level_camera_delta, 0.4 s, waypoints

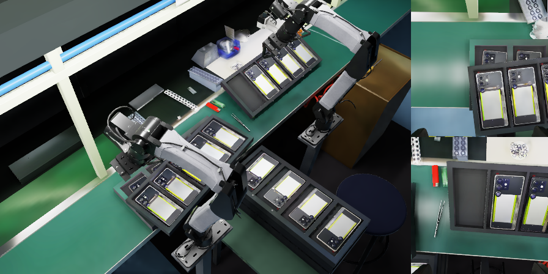R 248 919 1141, -33 90 27, 66 2 75, 87. L -220 915 618, -31 90 31, 70 0 72, 88. Camera 1236, 0 79 61, 100 1 0

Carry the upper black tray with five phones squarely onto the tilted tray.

R458526467504505503487 L517528476504502498486
